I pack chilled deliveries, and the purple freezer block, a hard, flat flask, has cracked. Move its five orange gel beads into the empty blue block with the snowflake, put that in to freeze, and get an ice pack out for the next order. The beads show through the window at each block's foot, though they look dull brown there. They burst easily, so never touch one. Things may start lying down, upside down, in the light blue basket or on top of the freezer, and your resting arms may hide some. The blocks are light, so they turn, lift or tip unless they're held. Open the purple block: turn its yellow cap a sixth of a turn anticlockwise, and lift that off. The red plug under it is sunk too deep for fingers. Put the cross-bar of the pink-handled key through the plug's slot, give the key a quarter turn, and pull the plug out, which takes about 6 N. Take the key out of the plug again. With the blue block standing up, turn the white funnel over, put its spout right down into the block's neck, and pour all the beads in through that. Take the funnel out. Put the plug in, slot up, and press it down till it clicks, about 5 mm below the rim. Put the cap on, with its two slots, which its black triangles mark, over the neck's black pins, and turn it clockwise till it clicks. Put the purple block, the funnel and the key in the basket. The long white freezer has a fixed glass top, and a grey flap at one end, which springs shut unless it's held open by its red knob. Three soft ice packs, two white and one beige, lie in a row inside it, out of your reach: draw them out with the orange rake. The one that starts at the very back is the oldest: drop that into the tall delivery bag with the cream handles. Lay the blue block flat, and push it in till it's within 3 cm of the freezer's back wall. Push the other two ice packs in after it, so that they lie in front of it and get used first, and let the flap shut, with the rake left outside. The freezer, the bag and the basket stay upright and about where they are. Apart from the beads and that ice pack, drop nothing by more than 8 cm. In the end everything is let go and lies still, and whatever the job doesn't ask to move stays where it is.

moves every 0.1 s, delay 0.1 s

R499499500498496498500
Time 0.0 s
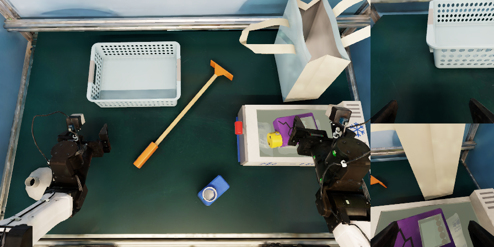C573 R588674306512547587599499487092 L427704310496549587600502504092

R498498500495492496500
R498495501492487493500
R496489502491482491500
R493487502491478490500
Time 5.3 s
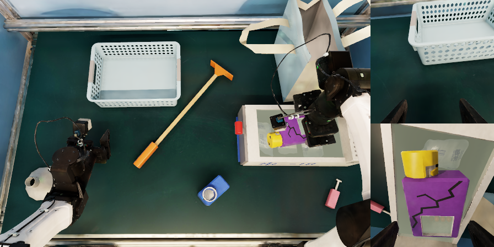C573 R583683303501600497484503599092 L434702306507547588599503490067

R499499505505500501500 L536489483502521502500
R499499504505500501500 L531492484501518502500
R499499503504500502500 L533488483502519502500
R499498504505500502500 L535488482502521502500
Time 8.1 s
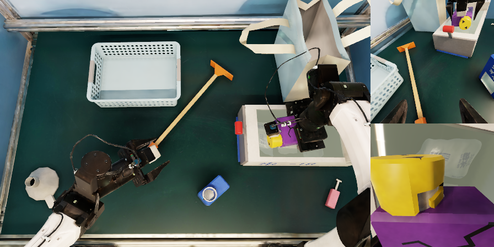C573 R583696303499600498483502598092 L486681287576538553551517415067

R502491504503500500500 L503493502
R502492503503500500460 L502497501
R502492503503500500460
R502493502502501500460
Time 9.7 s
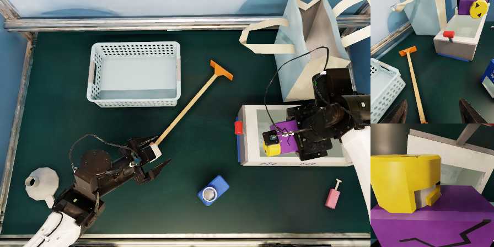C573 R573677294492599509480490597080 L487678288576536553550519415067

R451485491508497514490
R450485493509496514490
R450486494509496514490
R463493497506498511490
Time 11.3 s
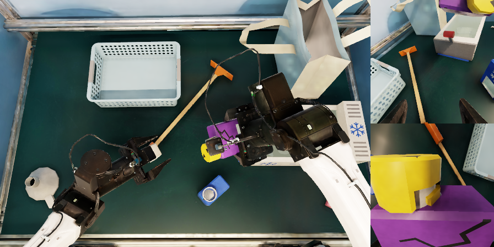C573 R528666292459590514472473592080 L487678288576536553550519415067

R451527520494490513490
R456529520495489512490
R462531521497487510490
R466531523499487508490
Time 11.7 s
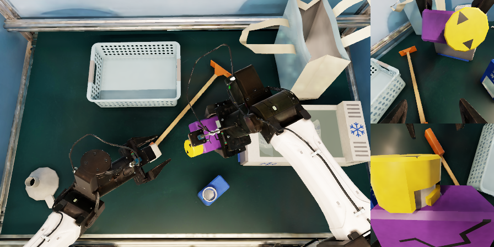C573 R518675296453588502467480592080 L487678288576537553550518415067

R471530522499488507490
R475528520499489506490
R478524516499490506490
R481520513498491506490
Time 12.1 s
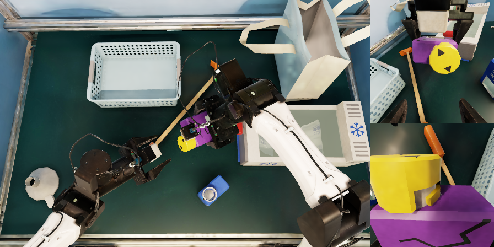C573 R513685302453588496458482589080 L487679288576537553550518415067

R483517511498493505490
R485515509497494505490
R488514505497496505490
R489514503496496504490
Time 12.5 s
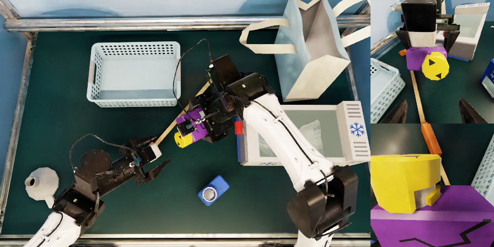C573 R510688306452588494453480586080 L487679288576537553550518415067

R490514503496497504490
R489515505496497504490
R490516505495497504490
R490514503495497504490
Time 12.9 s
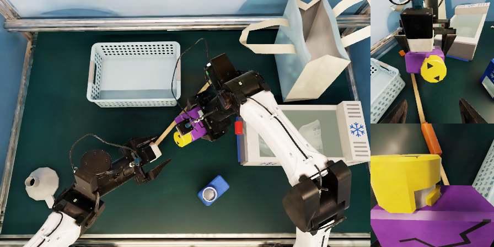C573 R509690308452588492451481585080 L487679287576537553550518415067

R491511501496498504490
R492509498496499504490
R492508498496499505490
R493508499496499504490
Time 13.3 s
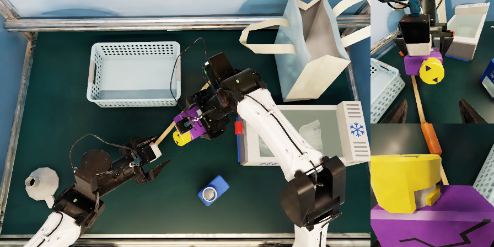C573 R509691308452588491449481584080 L487679287576537553550518415067

R493508498496499504490
R494508499496499503490
R495506500498500503490
R497503501
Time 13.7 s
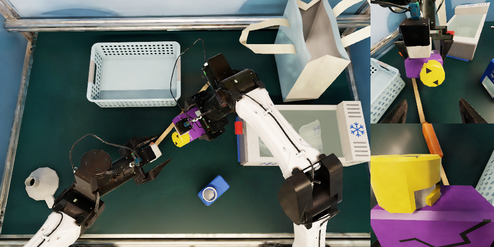C573 R507693307451586487449483584080 L487679287576537553550518415067

R498499502
hold
hold
hold
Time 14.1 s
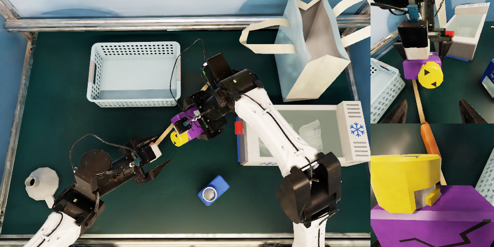C573 R506693308449585488449482584080 L487679287576537553550518415067

hold
hold
R501498500
R501498500
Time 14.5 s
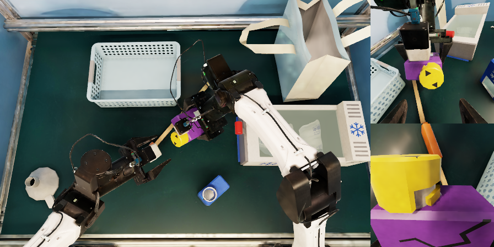C573 R506694308449585487449482584080 L487679287577537553550518415067

R501498501
R501497501
R501497501
R500497501
R500497500
R500497500
R500497500
R500497500
R500497500
R500497500 L502502499500501498500
R500497500 L505503499500502496500
R500497500 L508503506501501496500
R500497500 L511502512502499496500
L515502515502498497500
L518499517503498497500
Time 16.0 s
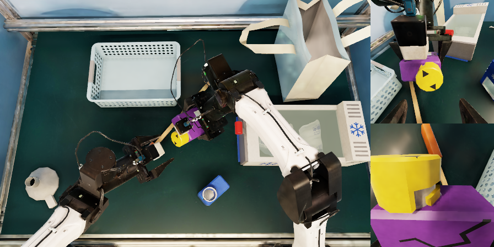C573 R507693308449585488450482584080 L490682289578537551548516414067

L518495520505497497500
L517494521505496497500
L512495518504496497500
L508494515504496497500
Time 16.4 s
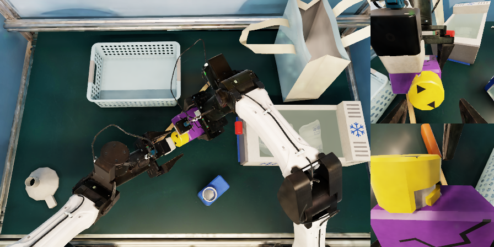C573 R507693308449585488450482584080 L496684292579536550547516414067

L503493511504496497500
L501493508503497498500
L500494505503498499500
L500495505503498499500
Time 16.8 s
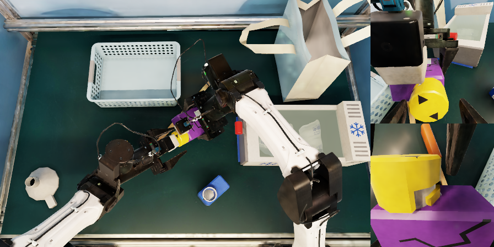C573 R507693308449585488450482584080 L498684294579535551548517414067

L499496504502498499500
L499496504502498499500
L499497504502498499460
L499497504502498499460
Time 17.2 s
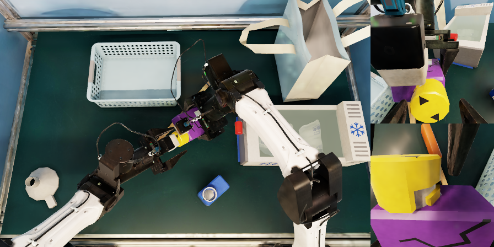C573 R507693308449585488450482584080 L498684294579535551548517414058

L499497504502498499460
R499500502 L500497502502499499460
R498500502 L500497502501499500460
R498500501 L500497501501499500460
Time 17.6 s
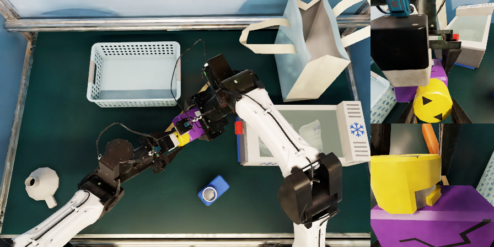C573 R507693308450585487449483584080 L498684295578534552549518415043

R498500501 L499499500498497497490
R499500502 L498500499495495495490
L497501498489492491490
L496502496485489489490
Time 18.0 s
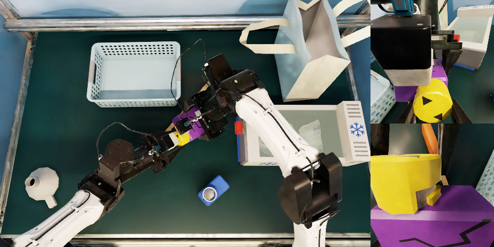C573 R507693308449585488449482584080 L498683295578534553551515415043

L496502496482487486490
L495501496480486485490
L494503496478485485490
L494505496477485486490
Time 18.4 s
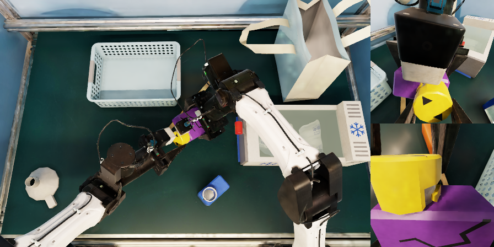C573 R507693308450586488449482584080 L498683295576533556560496420043

L493506496476484486490
L493507496475484487490
L493505497476484486490
L494503498476484486490
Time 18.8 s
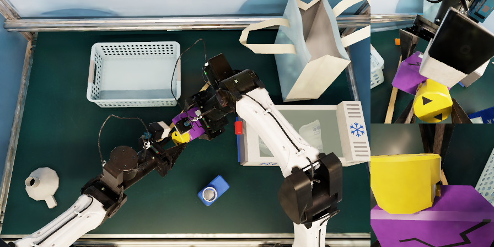C573 R507693308449585488450482585080 L498683295573534559568472432043

L495501499477484485490
L495499500477485485490
L495499500477485486490
L496500500477485486490
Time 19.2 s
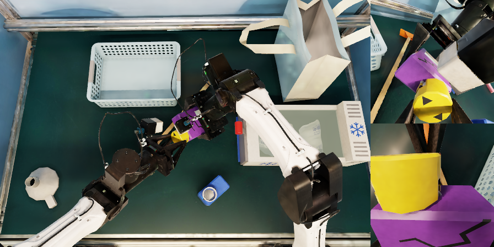C573 R507693308449585488451482585080 L498683295570535563570449450043

R500502498 L496500500480487488490
R500502498 L496501499483489490490
R501502498 L496501500489493494490
R501502498 L498501501494496497490
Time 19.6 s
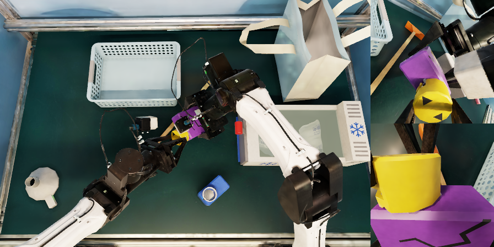C573 R507693309449585489451481585080 L498683295567537564567434467043

R501502498 L495503498497498500490
R500502499 L493504495497500502490
R500502499 L489506493498500503490
L485508491498501505490
R500502499 L482500489499500504490
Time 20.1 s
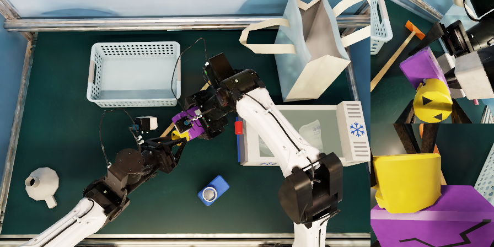C573 R507693308448585488451482585080 L498682295567537564567433468043

R502503500 L478492490500500504490
R502503500 L477489487501500503490
R502503500 L478486484
R503503499 L481491485
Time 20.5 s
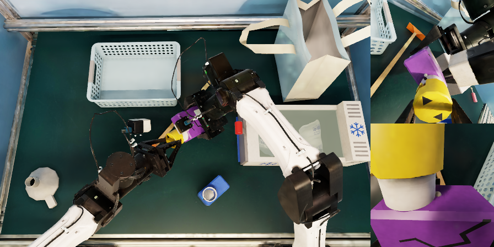C573 R506692308447584488450481585080 L494678293567536565567434467043

R503503499 L483504486498501504490
R503503499 L487514490496501505490
R502503499 L490519492495502506490
R501502499 L492518492495502505490
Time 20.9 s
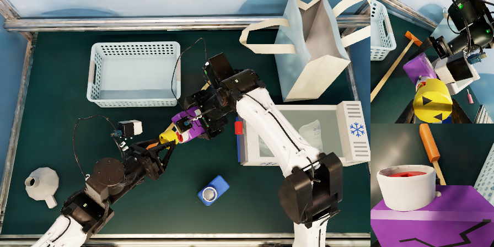C573 R507693309448585488450481585080 L491673291567532567566434465043

L492516493496502504490
L493515493496501504490
L493515493496501504490
L494512494497501504490
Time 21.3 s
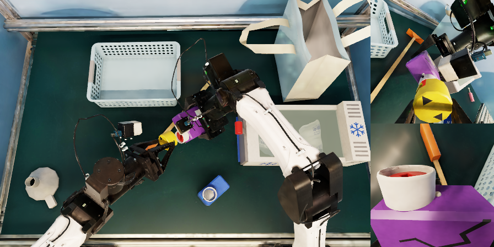C573 R507693308449585488450481585080 L490675290567535566567434466043

L496507496498501502490
L498503498
hold
hold
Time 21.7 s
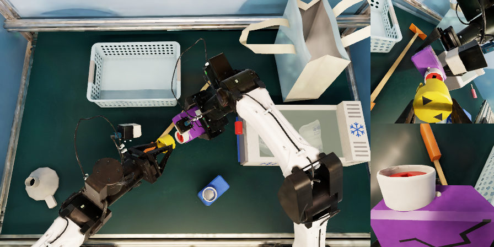C573 R507693308449585488450482585080 L489677289567538564569435467043

hold
hold
R504492499501503501490
R508483498502506503490
R515469496504510504490
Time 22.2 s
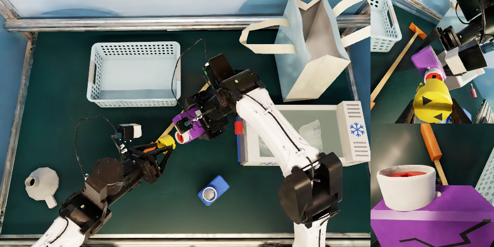C573 R508694307449585487450483585080 L489677289567538564569435467043

R518451498508513507490
R517443503511513508490
R519442505512514508490 L504494500501501501490
R520448504510514507490 L507488499502503502490
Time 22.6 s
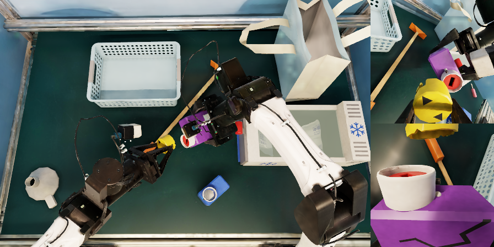C573 R513685303446584494459480589080 L489677289567538564569435467043

R522454502509515505490 L510483499503505502490
R524454499508515504490 L515481498503508504490
R526454496509516503490 L519480497502510506490
R527454493509516502490 L521485494501512509490
